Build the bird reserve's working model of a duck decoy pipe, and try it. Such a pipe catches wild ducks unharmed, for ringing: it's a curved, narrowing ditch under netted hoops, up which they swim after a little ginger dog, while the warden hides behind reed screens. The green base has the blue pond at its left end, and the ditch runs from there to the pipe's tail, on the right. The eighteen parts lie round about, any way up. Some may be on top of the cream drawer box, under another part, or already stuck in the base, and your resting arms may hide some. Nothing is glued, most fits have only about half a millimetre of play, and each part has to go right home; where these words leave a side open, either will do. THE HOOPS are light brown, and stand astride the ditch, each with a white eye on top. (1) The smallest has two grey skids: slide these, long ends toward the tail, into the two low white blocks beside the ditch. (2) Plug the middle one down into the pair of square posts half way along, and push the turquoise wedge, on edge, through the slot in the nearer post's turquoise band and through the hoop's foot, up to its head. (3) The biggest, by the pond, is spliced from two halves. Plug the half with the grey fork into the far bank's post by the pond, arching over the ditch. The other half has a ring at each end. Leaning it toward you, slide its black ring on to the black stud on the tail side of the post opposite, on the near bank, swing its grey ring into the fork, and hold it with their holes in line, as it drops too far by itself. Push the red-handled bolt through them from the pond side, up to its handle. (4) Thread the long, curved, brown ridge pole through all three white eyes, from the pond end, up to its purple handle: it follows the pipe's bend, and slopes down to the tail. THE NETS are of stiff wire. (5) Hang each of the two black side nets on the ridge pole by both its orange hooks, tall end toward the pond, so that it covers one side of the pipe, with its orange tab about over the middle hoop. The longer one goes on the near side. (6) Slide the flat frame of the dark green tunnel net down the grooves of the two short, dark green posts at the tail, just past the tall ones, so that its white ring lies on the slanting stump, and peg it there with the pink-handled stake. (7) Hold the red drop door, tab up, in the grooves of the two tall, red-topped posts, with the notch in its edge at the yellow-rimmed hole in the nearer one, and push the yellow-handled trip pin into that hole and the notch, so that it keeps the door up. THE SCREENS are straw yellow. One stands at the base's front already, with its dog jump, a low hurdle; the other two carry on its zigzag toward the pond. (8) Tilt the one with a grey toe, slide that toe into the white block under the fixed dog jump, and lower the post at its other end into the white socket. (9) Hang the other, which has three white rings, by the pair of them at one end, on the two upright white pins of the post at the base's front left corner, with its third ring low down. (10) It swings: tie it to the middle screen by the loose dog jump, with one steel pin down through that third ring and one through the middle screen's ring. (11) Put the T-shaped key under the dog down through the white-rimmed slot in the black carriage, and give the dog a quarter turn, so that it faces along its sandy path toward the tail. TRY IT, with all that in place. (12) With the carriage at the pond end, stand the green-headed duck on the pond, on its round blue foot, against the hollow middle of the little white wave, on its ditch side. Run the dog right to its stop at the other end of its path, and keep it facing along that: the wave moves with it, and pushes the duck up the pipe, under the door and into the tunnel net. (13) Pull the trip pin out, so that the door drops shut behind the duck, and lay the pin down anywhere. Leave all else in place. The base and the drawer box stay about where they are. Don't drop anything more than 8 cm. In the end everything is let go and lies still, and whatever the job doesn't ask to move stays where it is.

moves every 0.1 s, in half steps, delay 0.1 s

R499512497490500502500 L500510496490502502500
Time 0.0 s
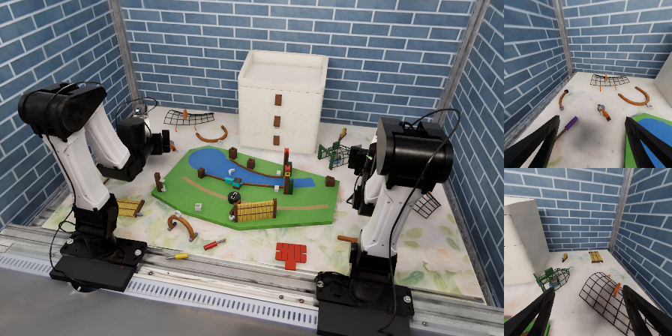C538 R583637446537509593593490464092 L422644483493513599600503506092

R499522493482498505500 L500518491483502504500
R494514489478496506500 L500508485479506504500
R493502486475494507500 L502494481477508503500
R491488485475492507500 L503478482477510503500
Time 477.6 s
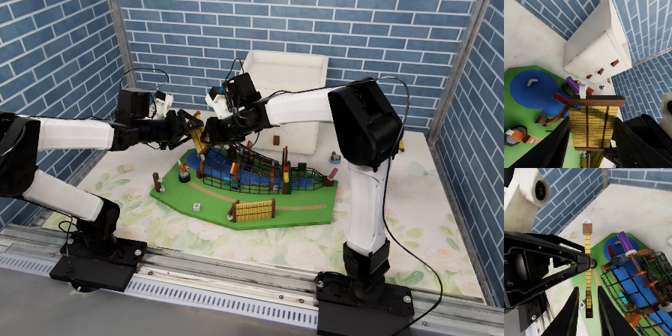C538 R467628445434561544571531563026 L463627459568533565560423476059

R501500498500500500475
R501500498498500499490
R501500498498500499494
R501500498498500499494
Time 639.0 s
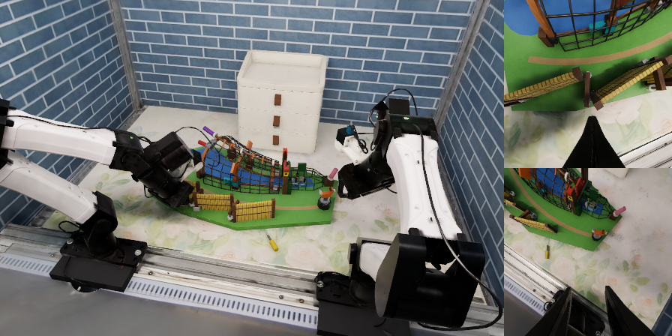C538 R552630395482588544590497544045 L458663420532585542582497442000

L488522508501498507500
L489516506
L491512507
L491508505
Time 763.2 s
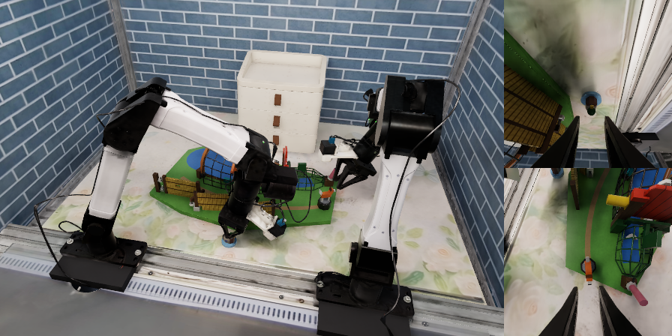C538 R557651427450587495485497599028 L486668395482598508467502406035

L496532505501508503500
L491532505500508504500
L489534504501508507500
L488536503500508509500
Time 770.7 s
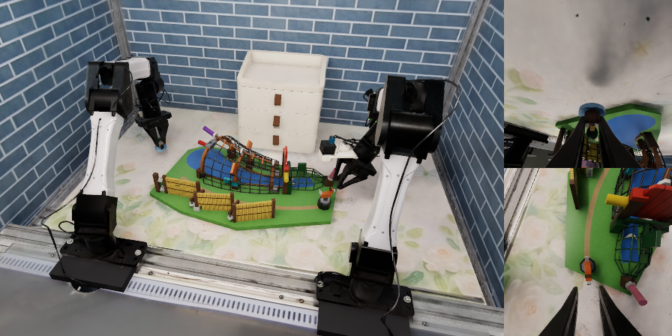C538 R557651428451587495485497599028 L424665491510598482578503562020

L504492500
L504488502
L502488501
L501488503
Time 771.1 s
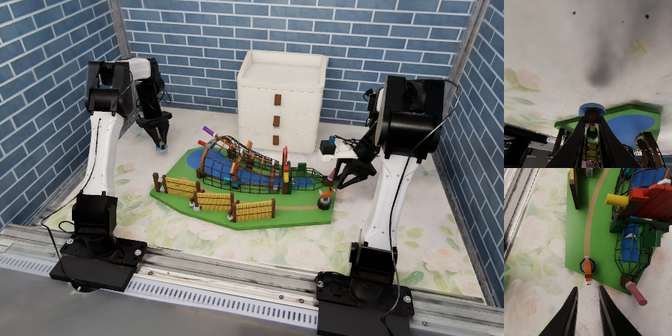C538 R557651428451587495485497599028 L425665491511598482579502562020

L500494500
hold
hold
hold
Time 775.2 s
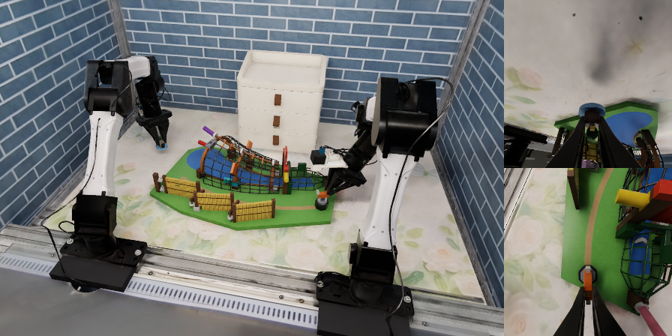C538 R551658427451587493483498598010 L425664491511598483579502562020

R477500497501510498491
R477500497503510499491
R479500498503510499491
R479500498501510498491
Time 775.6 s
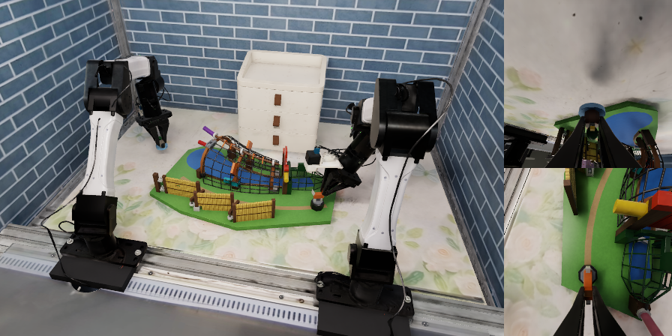C538 R548658426451587495486497599010 L425664491511598483579502562020

R479500498501508498491
R477500497500508500491
R479500498502508501491
R479500498503508499491
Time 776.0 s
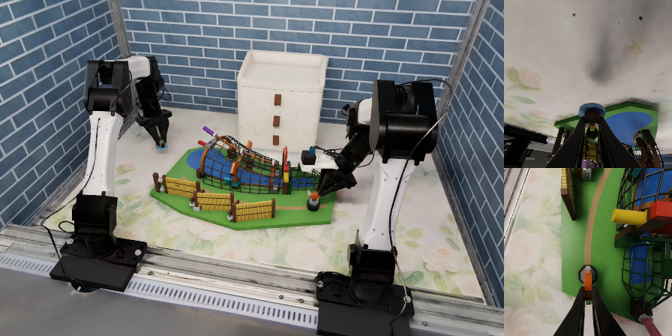C538 R545658426451587496489498599010 L425664491511598483579502562020

R477500497503508499491
R477500499501508498491
R478500499500508500491
R478500499500508500491
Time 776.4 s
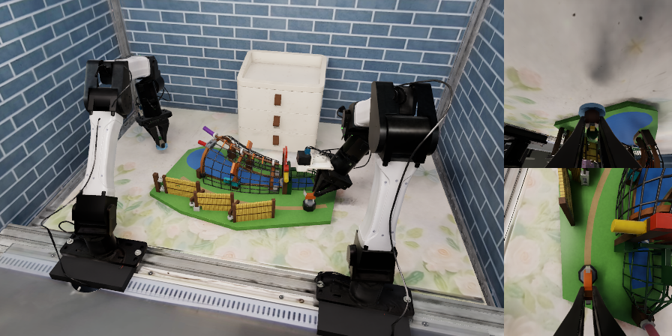C538 R542658425451587498492498600010 L425664491511598483579502562020

R478500499503508499491
R478500499503508499491
R478500499503508499491
R478500499503508499491
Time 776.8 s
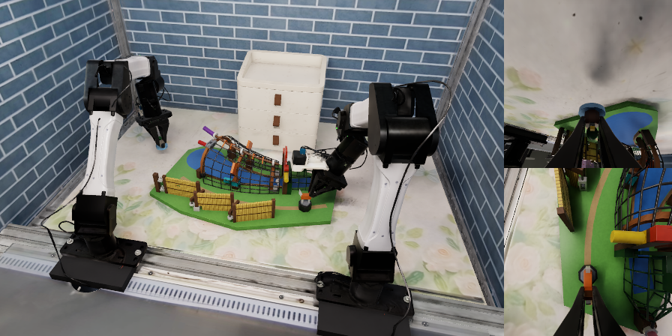C538 R539658425451587499494498600010 L425664491511598483579502562020

R478500499503508499491
R478500499503506499491
R480500500503508499491
R480500500503508499491
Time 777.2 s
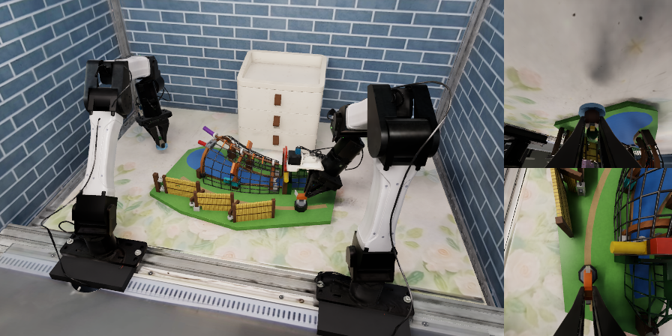C538 R536658424451587500497498600010 L425664491511598483579502562020

R480500500503508499491
R478500501503508499491
R478500501503508499491
R480500500503508499491
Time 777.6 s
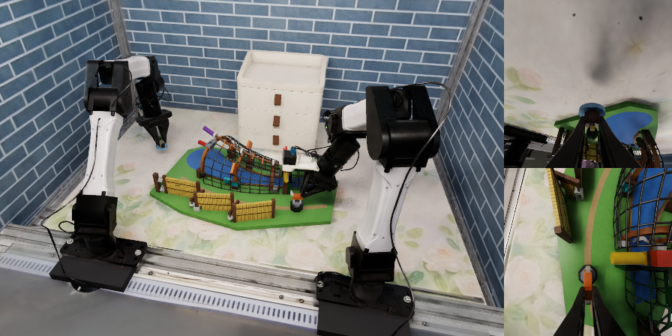C538 R533658424451587501499498600010 L425664491511598483579502562020

R482500501503508499491
R482500501503508499491
R480500502503508499491
R480500502503508499491
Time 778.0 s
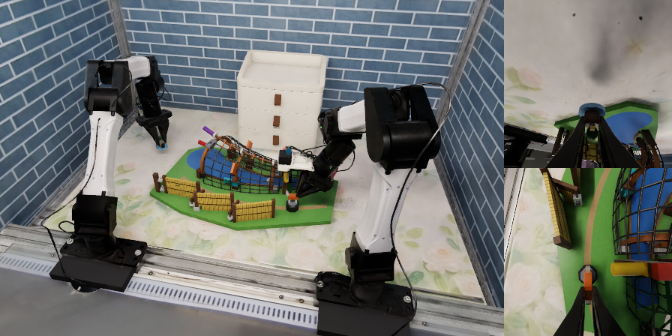C538 R530658424451587502502498600010 L425664491511598483579502562020

R480500502503508499491
R481500503503508499491
R482500501503508497491
R481500503503508497491
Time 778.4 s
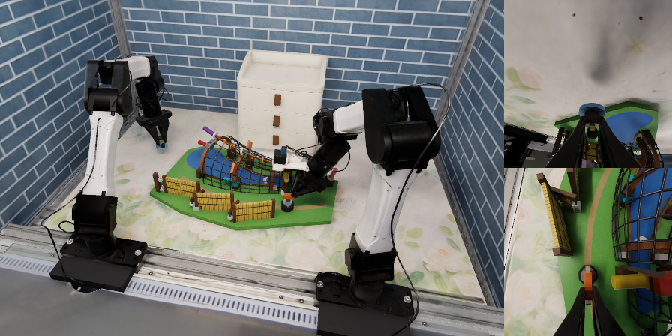C538 R527658424450587503504499600010 L425664491511598483579502562020

R481500503503508497491
R483500504503508497491
R484500502503508497491
R484500502503508497491
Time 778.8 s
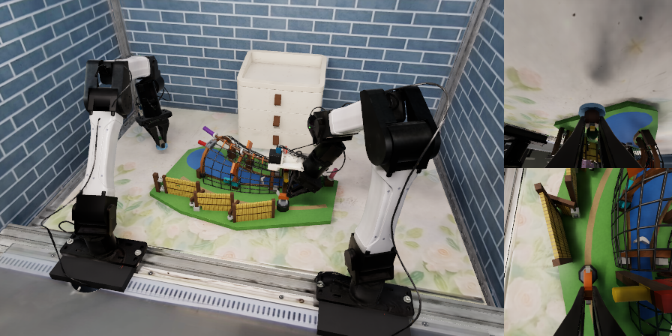C538 R524658424450587504506499600010 L425664491511598483579502562020

R483500504503508497491
R483500504503508497491
R483500504503508497491
R483500504505508498491
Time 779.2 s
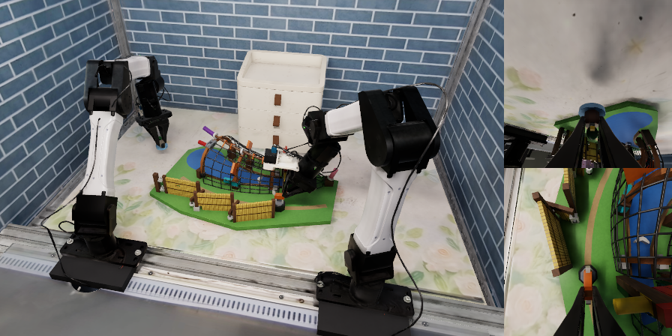C538 R521658424450587505509499600010 L425664491511598483579502562020

R483500504505508498491
R483500504505508498491
R483500504503508497491
R483500504503510497491
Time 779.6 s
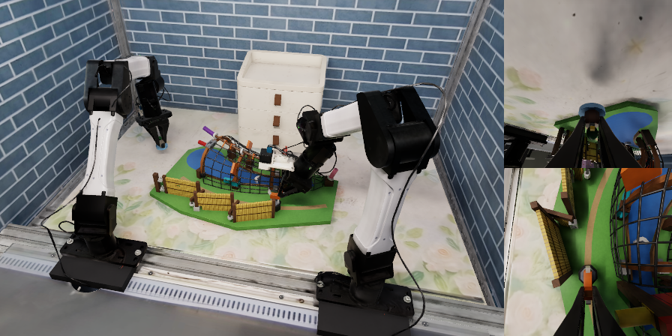C538 R518658424450587507511499599010 L425664491511598483579502562020

R483500504503510497491
R483500504503508497491
R483500504503508497491
R482500505503508497491
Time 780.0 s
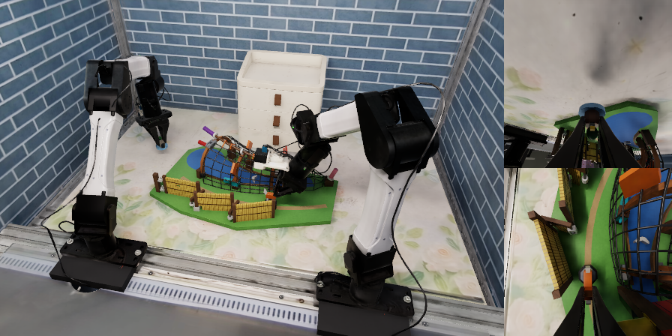C538 R515658424451587508514498599010 L425664491511598483579502562020

R482500505503508499491
R482500505503508499491
R481500505503508499491
R479500504503508499491
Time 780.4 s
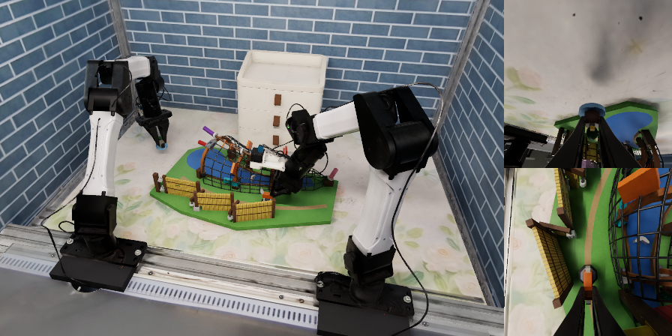C538 R513658424452587509516498599010 L425664491511598483579502562020

R478500506503508499491
R478500506502508501491
R478500506502508501491
R476500505502508501491
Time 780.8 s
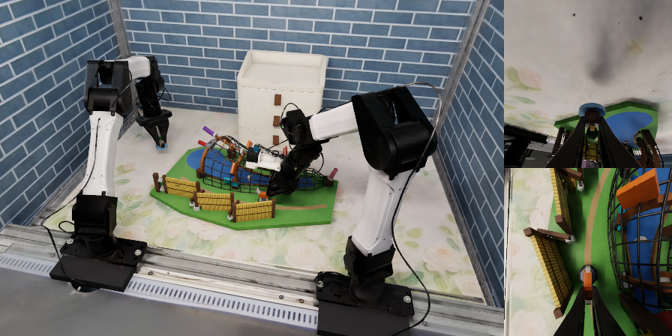C538 R510658425453587511519498598010 L425664491511598483579502562020

R475500507502508501491
R473500508501508503491
R473500508499508502491
R473500508499508502491
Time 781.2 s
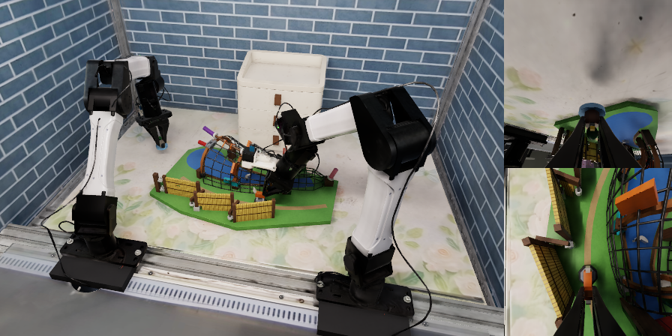C538 R508658425453587513522497598010 L425664491511598483579502562020

R474500509500508500491
R474500509500506500491
R474500509500508500491
R474500509502508501491
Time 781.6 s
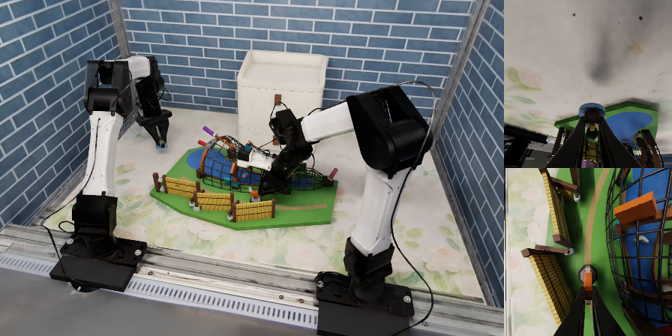C538 R505658426453587514524498597010 L425664491511598483579502562020

R474500509502508501491
R474500509502508501491
R474500509500506500491
R474500510500506500491
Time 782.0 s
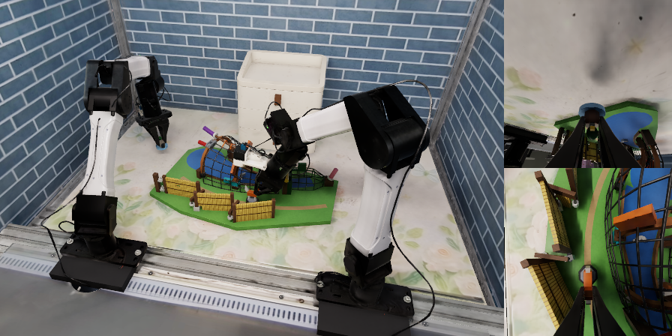C538 R502658426454587515526497596010 L425664491511598483579502562020

R474500510500506500491
R474500510502508501491
R474500510502508501491
R474500510502508501491
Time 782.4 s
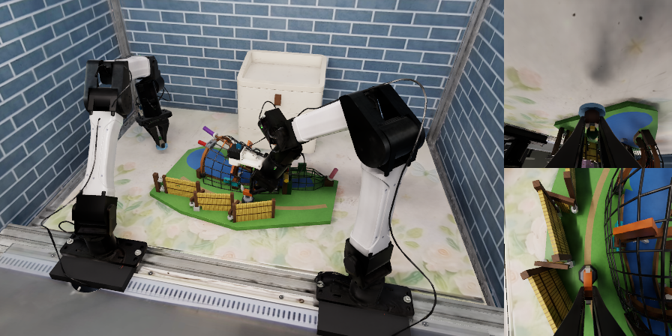C538 R499658427454587516529498596010 L425664491511598483579502562020

R474500510502508501491
R474500510502508501491
R474500510502508501491
R473500512502508501491
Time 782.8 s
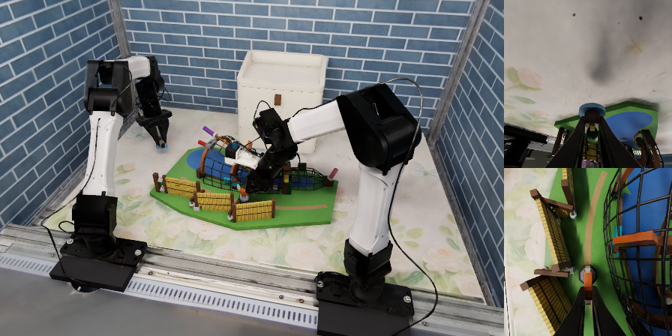C538 R496658427455588517531497595010 L425664491511598483579502562020

R473500512502508501491
R473500512502508501491
R473500512502508501491
R473500512502508501491
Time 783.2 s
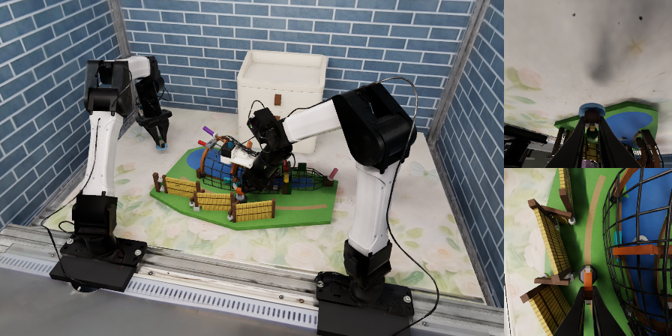C538 R493658428455588518534498594010 L425664491511598483579502562020

R473500512502508501491
R473500512502508501491
R472500514501508503491
R472500514501508503491
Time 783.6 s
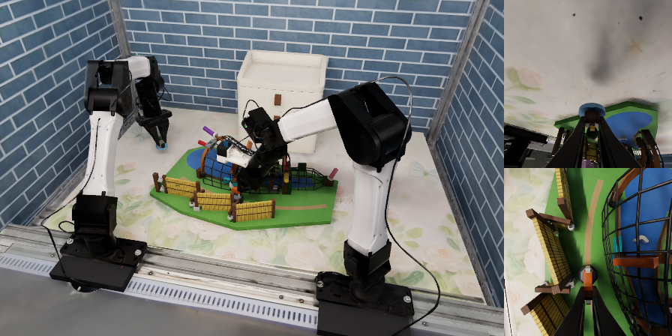C538 R491658429456588519536498593010 L425664491511598483579502562020

R472500514504508502491
R472500514504508502491
R472500514504508502491
R472500514502508501491
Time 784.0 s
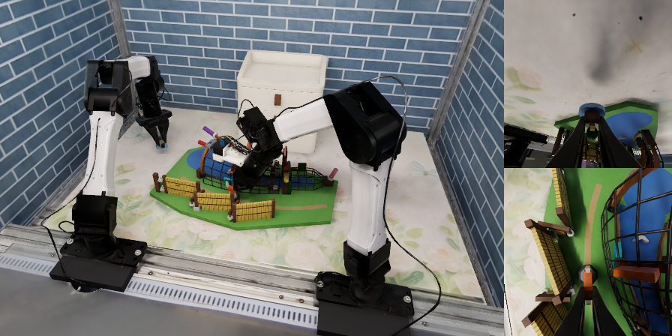C538 R488658430456588520538498592010 L425664491511598483579502562020

R472500514504508502491
R472500514504508502491
R472500514504508502491
R471500516502508501491
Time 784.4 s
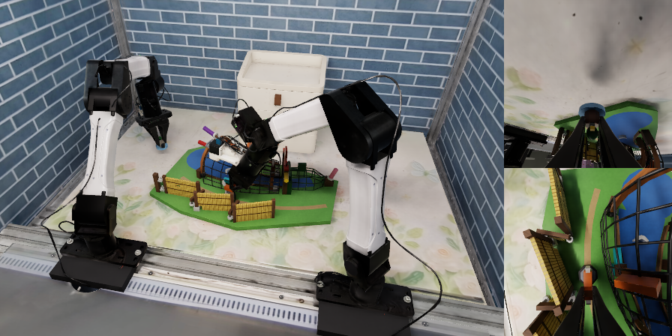C538 R485658431457588521541498591010 L425664491511598483579502562020

R471500516504508502491
R471498516504506502491
R474500515504508502491
R473500517504508502491
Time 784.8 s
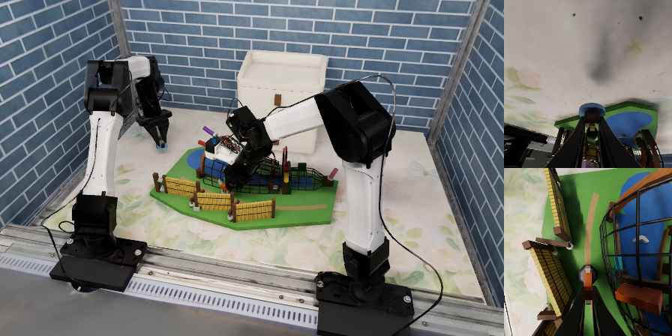C538 R482658432457588522543498590010 L425664491511598483579502562020

R473500517504508502491
R473500517504508502491
R471498516504508502491
R473498517504508502491
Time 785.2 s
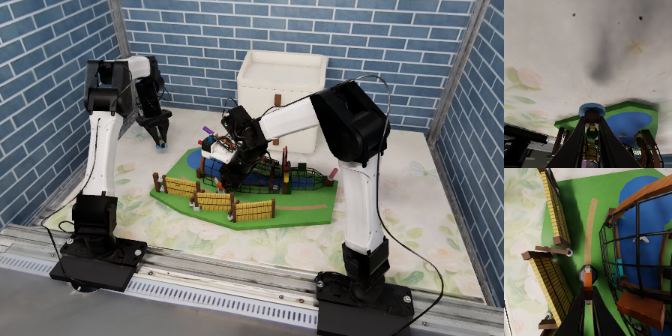C538 R480658433458588523544498590010 L425664491511598483579502562020

R473500517504508502491
R473498517504508502491
R472498519504508502491
R472498519504508502491
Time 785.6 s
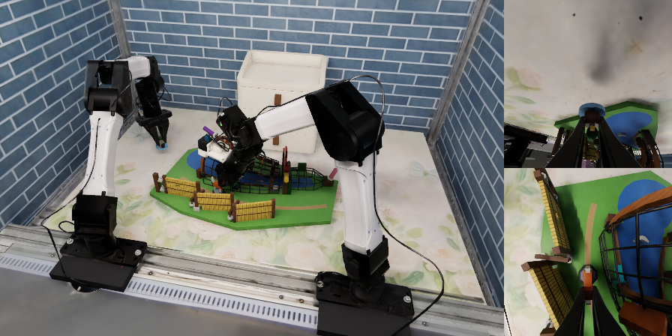C538 R477658434458588524546498589010 L425664491511598483579502562020

R472498519504508502491
R472498519504510502491
R472498519504510502491
R475500517504508502491
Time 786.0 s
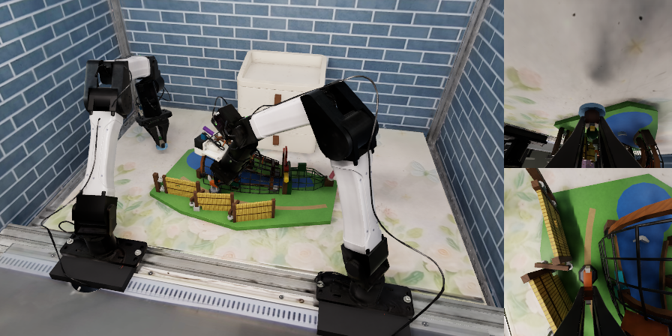C538 R474658435459588525549498587010 L425664491511598483579502562020

R475498517504508502491
R474498519504508502491
R472498520504510502491
R472498520504510502491
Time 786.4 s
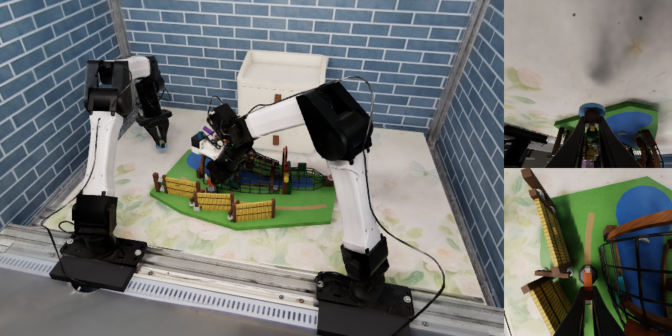C538 R472658437460588525551498586010 L425664491511598483579502562020

R472498519506510502491
R474498519506508502491
R474498519506508502491
R472498520504508502491
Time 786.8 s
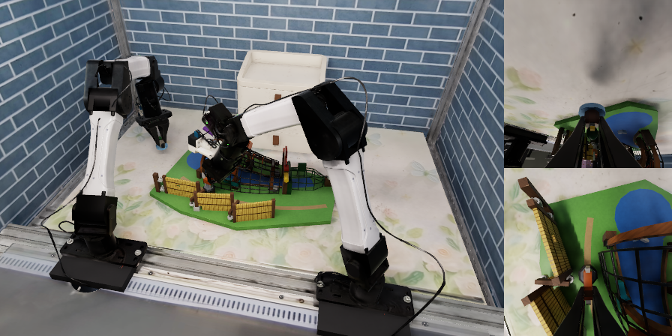C538 R469658438461588527553498585010 L425664491511598483579502562020

R472498520504508502491
R472498520506510502491
R473498521506510502491
R473498521506510502491
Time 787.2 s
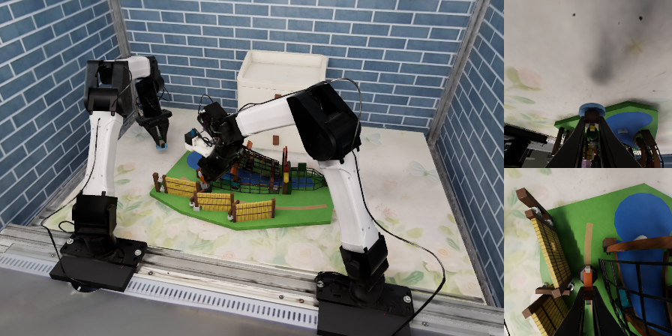C538 R467658439462588528555498583010 L425664491511598483579502562020

R471498522506508502491
R473498521506508502491
R473498521506508502491
R473498521506508502491
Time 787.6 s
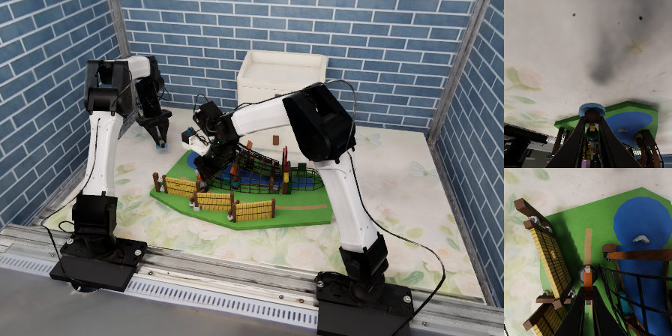C538 R464658441462588528557498582010 L425664491511598483579502562020

R473498523506508502491
R473498523506508502491
R473498523506508502491
R473498523506506502491
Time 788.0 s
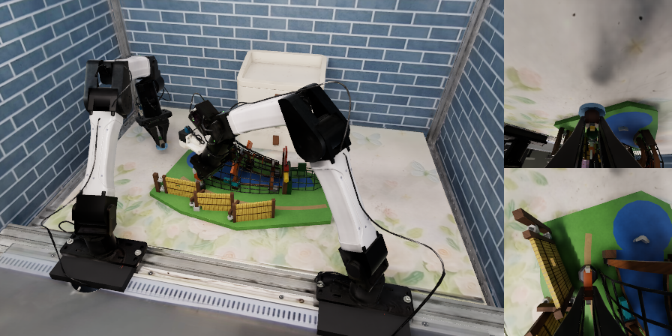C538 R461658442463588529559498581010 L425664491511598483579502562020

R473498523506506502491
R473498523506506502491
R474498524506508502491
R473498523506508502491
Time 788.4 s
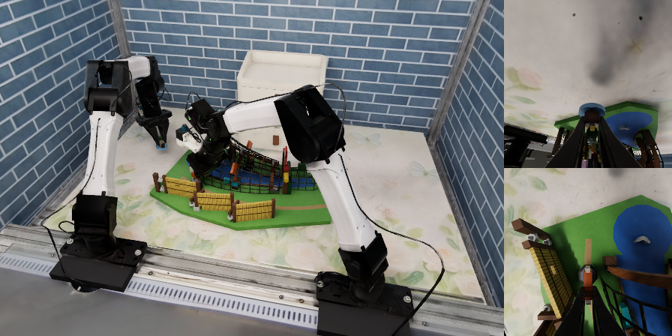C538 R459658444463588529560499580010 L425664491511598483579502562020

R473498523506508502491
R473498523507506503491
R473498523507506503491
R473498523507506503491
